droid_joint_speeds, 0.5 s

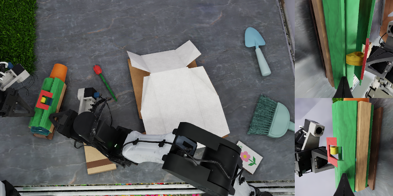R joints 66 122 65 39 3 86, 239 214 77, 43 84 -33, -7 -33 -94, 0. L joints 19 106 68 -78 38 39, 253 281 76, -14 -69 -71, -14 -70 70, 0. Camera 0 -2 850, 36 -6 -93, -2 -100 5

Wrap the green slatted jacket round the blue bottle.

[0.01, 0.10, 0.07, 0.03, 0.01, 0.00, 1.00, 0.00, 0.00, 0.00, 0.00, 0.00, 0.00, 1.00]
